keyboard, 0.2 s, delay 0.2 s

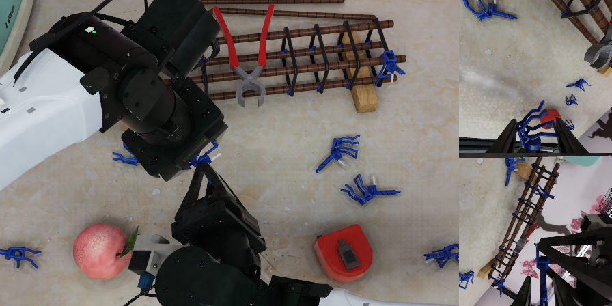R -27 552 254, -17 24 96, -49 -86 13, 25. L -44 558 299, 27 95 17, 74 -31 59, 44. Camera 710, -1 88 47, 100 1 0

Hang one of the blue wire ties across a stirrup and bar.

R> x25 L> x17
